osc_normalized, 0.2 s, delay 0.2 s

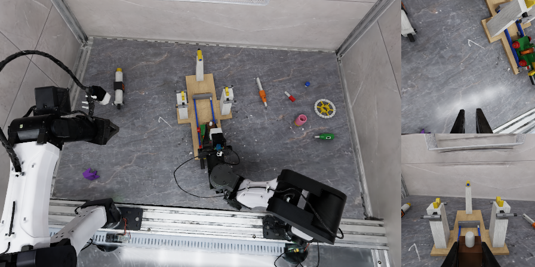R 289 -8 152, 98 18 -1, 18 -98 -2, 25. L 250 286 197, 38 -35 -86, -23 -93 28, 13. Camera 23 20 829, 34 1 -94, 6 -100 1

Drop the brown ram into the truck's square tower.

[-0.003, -0.002, 0.000, 0.010, 0.001, -0.005, 0.75, 0.000, 0.000, 0.000, 0.000, 0.000, 0.000, 0.74]
